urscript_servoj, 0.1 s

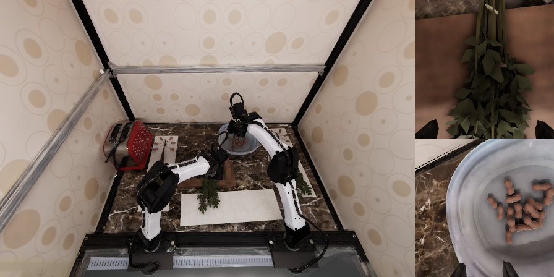R joints 25 135 133 -59 7 43, 534 -91 160, 50 9 -86, -29 -92 -27, 34. L joints -47 109 75 -41 -13 -38, 312 49 63, 32 -1 -95, -9 -100 -3, 89. Camera -127 67 896, 64 -1 -77, -1 -100 0
servoj([0.4346, 2.3559, 2.3262, -1.0238, 0.1178, 0.7490]) # right
rq_move(164) # right
servoj([-0.8284, 1.9046, 1.3048, -0.7238, -0.2216, -0.6603]) # left
rq_move(16) # left

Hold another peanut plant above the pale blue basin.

rq_move(162) # right
servoj([-0.7702, 1.6776, 1.2404, -0.8000, -0.2366, -0.5977]) # left
rq_move(14) # left
